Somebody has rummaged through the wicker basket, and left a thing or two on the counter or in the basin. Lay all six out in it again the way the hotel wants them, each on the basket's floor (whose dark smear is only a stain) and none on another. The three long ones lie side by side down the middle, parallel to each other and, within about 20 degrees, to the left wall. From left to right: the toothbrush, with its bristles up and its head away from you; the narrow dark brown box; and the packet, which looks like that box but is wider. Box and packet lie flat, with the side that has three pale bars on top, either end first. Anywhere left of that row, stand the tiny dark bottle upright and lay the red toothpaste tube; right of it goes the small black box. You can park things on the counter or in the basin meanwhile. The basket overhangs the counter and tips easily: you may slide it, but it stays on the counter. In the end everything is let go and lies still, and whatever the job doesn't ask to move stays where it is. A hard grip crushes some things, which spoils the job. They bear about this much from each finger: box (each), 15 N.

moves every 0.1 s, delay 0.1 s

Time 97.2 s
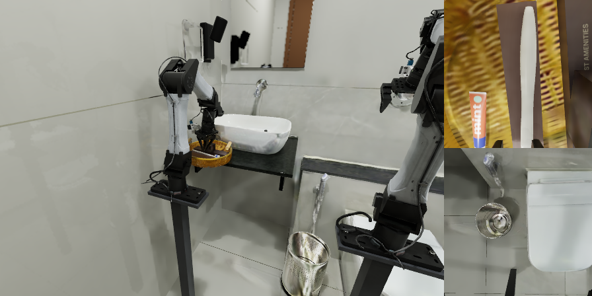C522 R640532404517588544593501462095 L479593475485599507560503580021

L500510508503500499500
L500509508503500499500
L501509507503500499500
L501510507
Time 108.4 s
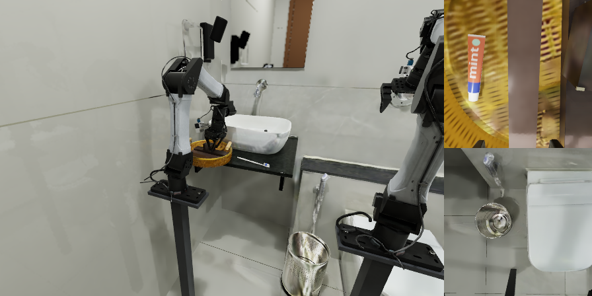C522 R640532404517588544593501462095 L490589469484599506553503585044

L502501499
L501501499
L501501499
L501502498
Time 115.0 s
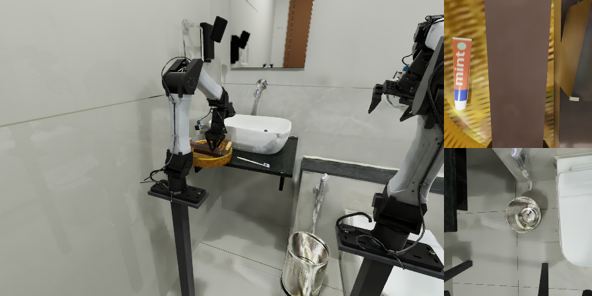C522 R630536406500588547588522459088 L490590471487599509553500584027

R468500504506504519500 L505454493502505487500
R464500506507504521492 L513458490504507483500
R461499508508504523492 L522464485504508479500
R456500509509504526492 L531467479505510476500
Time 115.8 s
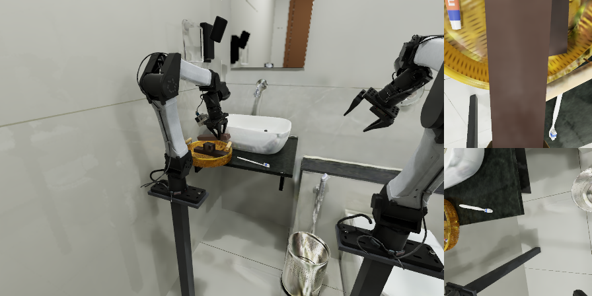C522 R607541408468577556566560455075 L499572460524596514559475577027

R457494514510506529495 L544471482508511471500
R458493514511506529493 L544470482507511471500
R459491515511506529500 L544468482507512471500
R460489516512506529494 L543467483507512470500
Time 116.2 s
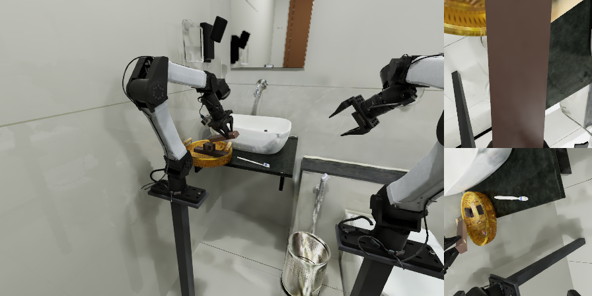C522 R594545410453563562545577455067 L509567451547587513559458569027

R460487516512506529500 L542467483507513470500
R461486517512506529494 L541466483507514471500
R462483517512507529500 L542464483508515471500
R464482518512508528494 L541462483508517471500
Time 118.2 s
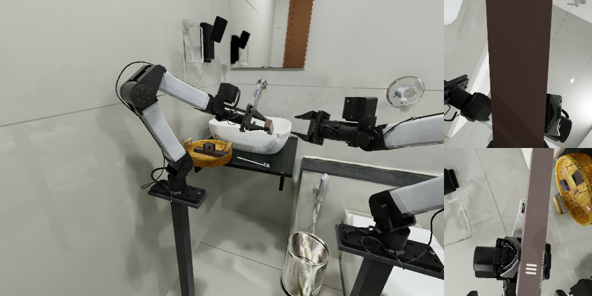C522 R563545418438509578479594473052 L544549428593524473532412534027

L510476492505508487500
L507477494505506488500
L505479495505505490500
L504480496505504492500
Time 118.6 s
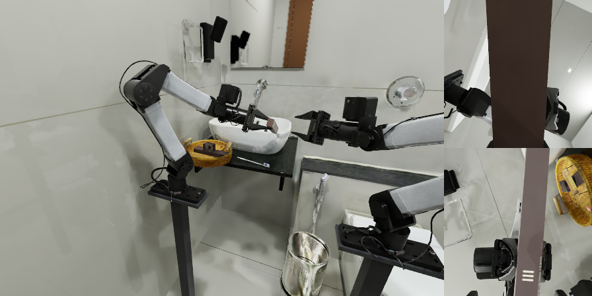C522 R563545418438509578479594473052 L546548426593519470529410532027

L503481496504504493500
L503482496504503493500
L503482497504503493500
L503484498504503494500
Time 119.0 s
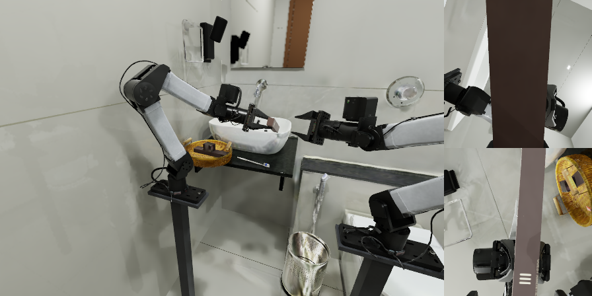C522 R563545418438509578479594473052 L546547426593517469527409531027

L502487499503502495500
L502490500503501497500
L502492501
L501495501
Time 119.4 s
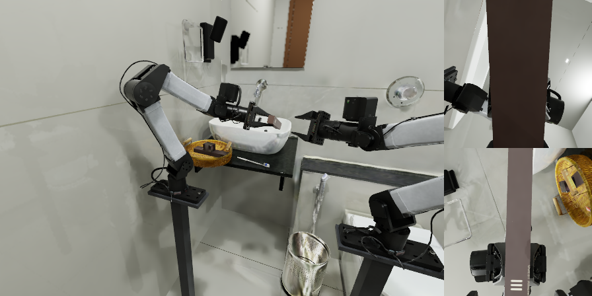C522 R563546418438509578479594473052 L547544425593514467524407528027

hold
hold
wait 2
R492501513
R484501525499499501500
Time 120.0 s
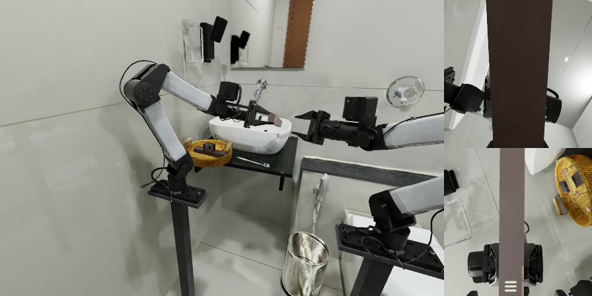C522 R563545418438509578479594473052 L547543425593513467523407527027

R483498526
R482496525502499502500
R485488519505500503500
R485484520506500504500
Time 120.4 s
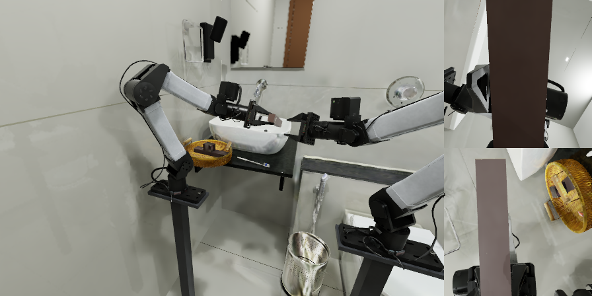C522 R559550427437514577481593467052 L547543425593514467523407527027

R487487518505500503500
R492491511504501503500
R492492508503501503500
R492493506502500503500
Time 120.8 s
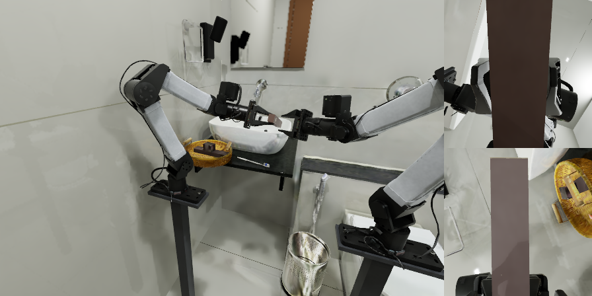C522 R556548432437512577481593470052 L547543425593514467524407527027

R491495508502500502500
R491496508
R491497507
R491496506
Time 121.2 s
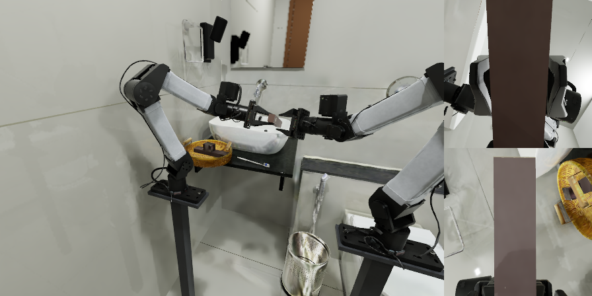C522 R554547434437511577481594470052 L547543425593514467524407527027

R493496505
R494496503
R496496502
R496496501501501502495
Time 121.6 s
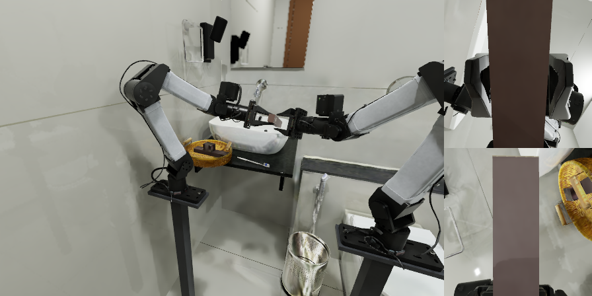C522 R552547436437511577481594471052 L547543425593514467524407527027

R497496500501501502495
R497497500501500502495
R497498500501500502495
R497498500500500502495
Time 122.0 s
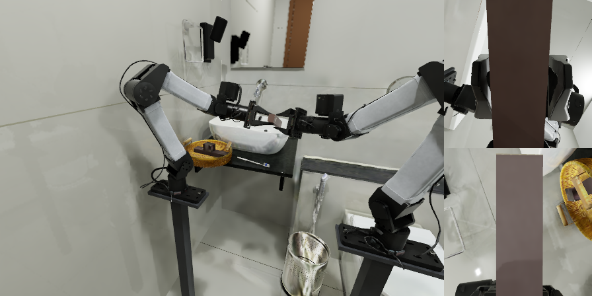C522 R552547436437510577480594472046 L547543425593514467524407527027

R498500500500500502495
R499500500500500501495
R500501500500500500495
R500502499499500500495
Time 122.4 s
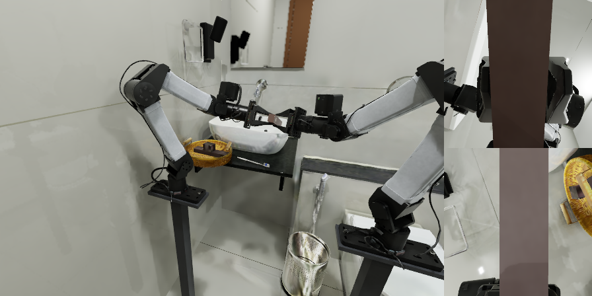C522 R551546436437509577479594472039 L547543425593514467524407527027

R500502499499500500495
R501502499500500500495
R501502500500500500495
R501502500500500500495
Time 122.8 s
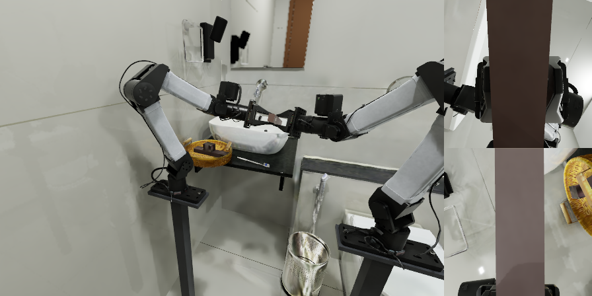C522 R551546436437509577478594472033 L547543425594514467523407527027

R501501499500500500495
R501500499500500500495
R501500499500500500495
hold
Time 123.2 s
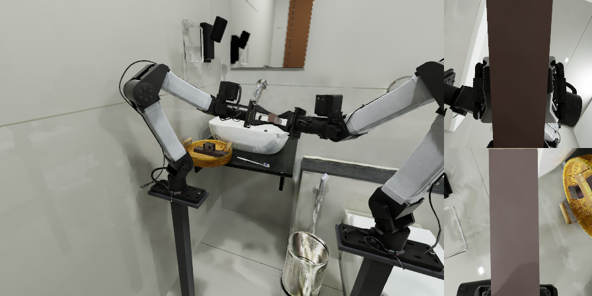C522 R551546436437509577478593472028 L547543426594514468523406527027

hold
R500500499500500500509
hold
hold
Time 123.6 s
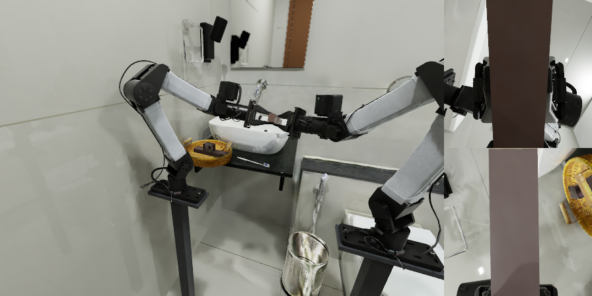C522 R551546436437509577478593472028 L547543426594514468523406527027

hold
hold
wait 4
L500500500499500500524
L500500500499500500524
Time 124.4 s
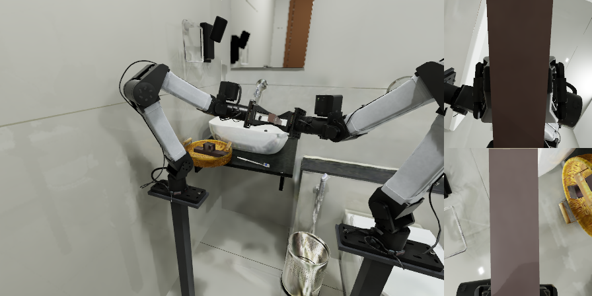C522 R551547436437509577478593471028 L547543425593514467523407527033

L501500500500500500513
L501499501
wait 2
L487496506
L472494510
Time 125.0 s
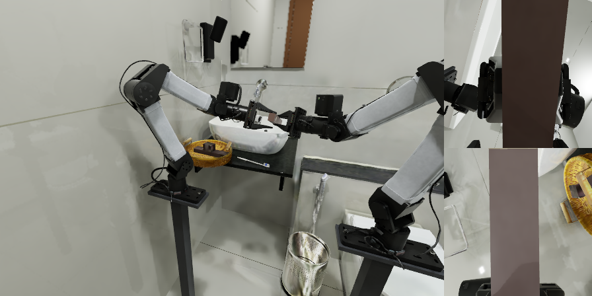C522 R551546436437508577478593472028 L547544425593514467524407528051

L467493511
L462491508502501498500
L460494504501504499500
L463496503501504499500
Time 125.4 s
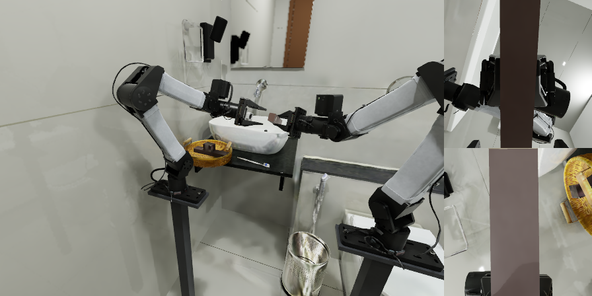C522 R551546436437508577478593472028 L537542431594514470523407529051

R503511503496500492500 L468504507507505505500
R507520506491501485500 L471510511515507509500
R510526509488501479500 L471518518519507514500
R512525511487501477500 L467530516520507517500
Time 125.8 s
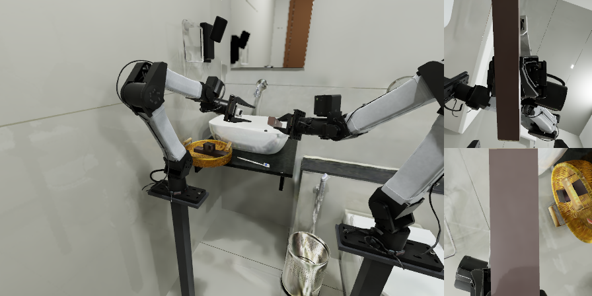C522 R552550436438517576486593467028 L529541439594521471527406522051

R514529511486501476500 L464536513521507519505
R514537510484501474500 L462535513523507521505
R515542509482502473500 L463532513524507521500
R516541508482502473500 L465530515523507521500
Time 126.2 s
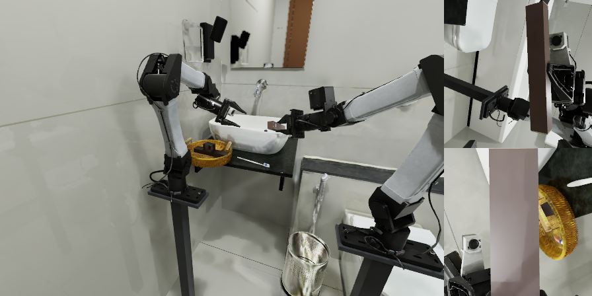C522 R555556440445538574505590457028 L520550448588541476543410502055

R517539507483502473500 L466530519523507521500
R518538506483502473500 L467530523522506521500
R518537505483502473500 L467529525522506521500
R518537504483502473500 L466528527523505521500
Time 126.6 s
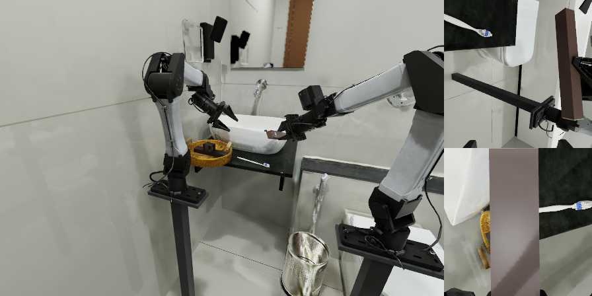C522 R559565443458561567526579444028 L511558456577561484558421480055

R518536504483502473500 L466527529523505521506
R517535503483501473500 L467527532524504521506
R517535502483501473500 L467528534524504521505
R518534501483501473500 L466529535524504521500
